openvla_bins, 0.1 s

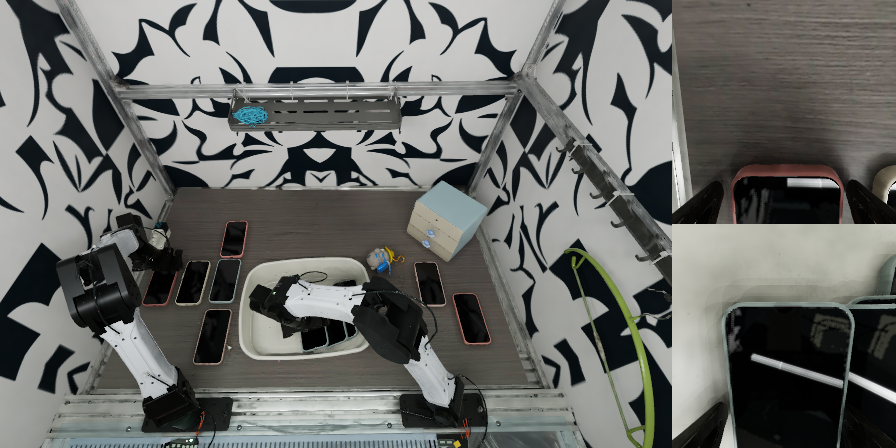R -72 270 882, 20 39 90, 95 -30 -8, 80. L -538 131 1008, -4 38 92, 100 1 4, 90. Camera 885, 0 -63 -78

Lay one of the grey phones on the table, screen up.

128 128 128 128 128 128 167 128 128 128 128 128 128 254
